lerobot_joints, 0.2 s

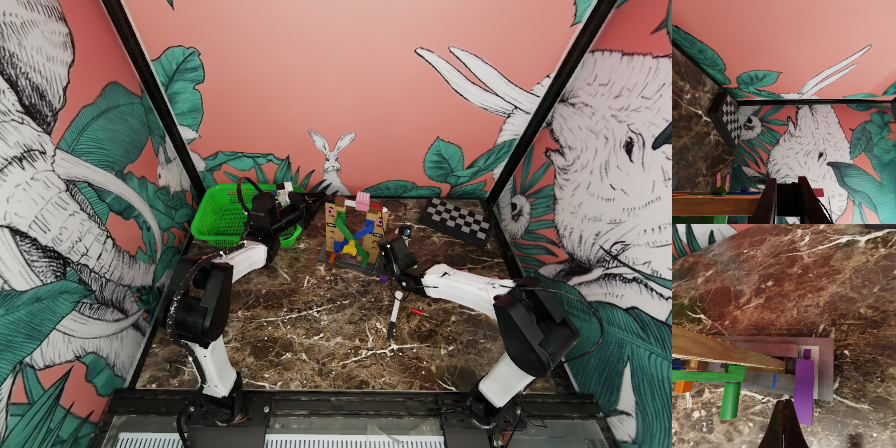R joints 36 96 56 -9 19 44, 381 -104 105, 69 8 -72, -17 -95 -27, 0. L joints -12 103 63 41 38 -90, 479 92 276, 63 -77 1, -1 0 100, 16. Camera -122 54 879, 64 0 -77, 1 -100 1
{"right_j1.pos": 36.0, "right_j2.pos": 95.9, "right_j3.pos": 56.1, "right_j4.pos": -9.1, "right_j5.pos": 19.4, "right_j6.pos": 43.7, "right_grip.pos": 0, "left_j1.pos": -12.2, "left_j2.pos": 103.4, "left_j3.pos": 62.7, "left_j4.pos": 41.4, "left_j5.pos": 37.9, "left_j6.pos": -89.6, "left_grip.pos": 17}

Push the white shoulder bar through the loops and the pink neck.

{"right_j1.pos": 35.9, "right_j2.pos": 98.6, "right_j3.pos": 55.4, "right_j4.pos": -6.2, "right_j5.pos": 20.6, "right_j6.pos": 46.0, "right_grip.pos": 0, "left_j1.pos": -12.2, "left_j2.pos": 103.4, "left_j3.pos": 62.7, "left_j4.pos": 41.3, "left_j5.pos": 37.9, "left_j6.pos": -89.6, "left_grip.pos": 15}
